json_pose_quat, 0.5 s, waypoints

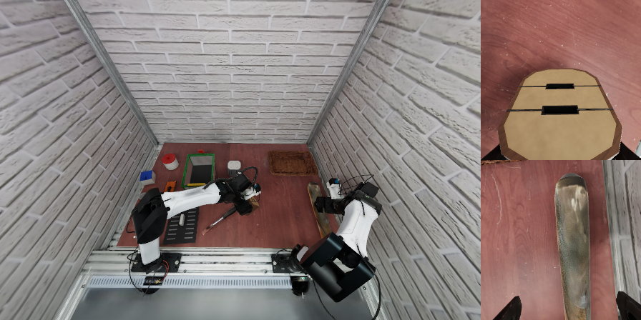R 218 -468 142, 42 -2 -91, -6 -100 0, 95. L 240 -94 79, 8 -44 -90, -89 -44 13, 72. Camera -52 -55 810, 62 -1 -78, 0 -100 1
{"right": {"position": [0.218, -0.468, 0.142], "rotation": [0.005, 0.977, -0.029, 0.213], "gripper": 0.095}, "left": {"position": [0.240, -0.094, 0.079], "rotation": [0.170, 0.834, -0.503, 0.151], "gripper": 0.072}}

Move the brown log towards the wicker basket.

{"right": {"position": [0.217, -0.468, 0.142], "rotation": [0.009, 0.976, -0.026, 0.215], "gripper": 0.094}, "left": {"position": [0.320, -0.144, 0.108], "rotation": [0.306, 0.735, -0.479, 0.369], "gripper": 0.066}}
